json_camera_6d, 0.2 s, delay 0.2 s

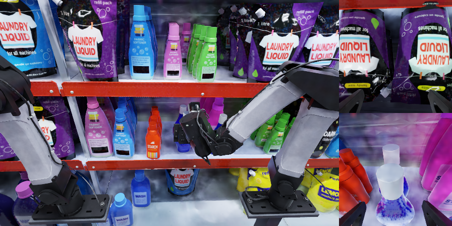R 70 54 691, -15 -25 96, 99 -1 15, 84. L -565 44 505, -2 8 100, -100 -1 -2, 92. Camera 519, 1 -87 -49
{"right": {"position": [0.070, 0.054, 0.691], "rotation": [0.026, -0.968, -0.248, 0.988, -0.013, 0.154], "gripper": 0.084}, "left": {"position": [-0.565, 0.044, 0.505], "rotation": [-0.004, 0.997, -0.078, -1.000, -0.006, -0.021], "gripper": 0.092}}

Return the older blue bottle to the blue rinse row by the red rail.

{"right": {"position": [0.158, 0.073, 0.658], "rotation": [-0.008, -0.941, -0.337, 1.000, -0.012, 0.009], "gripper": 0.078}, "left": {"position": [-0.565, 0.043, 0.505], "rotation": [-0.005, 0.997, -0.077, -1.000, -0.006, -0.020], "gripper": 0.092}}
